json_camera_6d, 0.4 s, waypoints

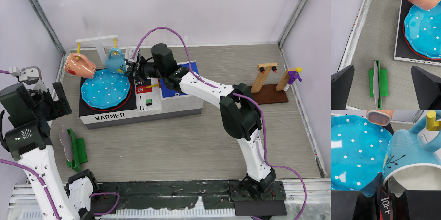R -151 -147 935, -94 -10 33, 18 -96 21, 7. L -364 -18 762, -22 -46 86, 96 -24 12, 87. Camera 938, -3 -51 -86
{"right": {"position": [-0.151, -0.147, 0.935], "rotation": [-0.296, -0.257, -0.920, 0.179, -0.961, 0.211], "gripper": 0.007}, "left": {"position": [-0.364, -0.018, 0.762], "rotation": [-0.151, -0.857, -0.493, 0.964, -0.238, 0.119], "gripper": 0.087}}

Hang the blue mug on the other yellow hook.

{"right": {"position": [-0.151, -0.150, 0.934], "rotation": [-0.294, -0.261, -0.920, 0.182, -0.960, 0.214], "gripper": 0.000}, "left": {"position": [-0.364, -0.018, 0.762], "rotation": [-0.151, -0.857, -0.493, 0.964, -0.238, 0.118], "gripper": 0.088}}
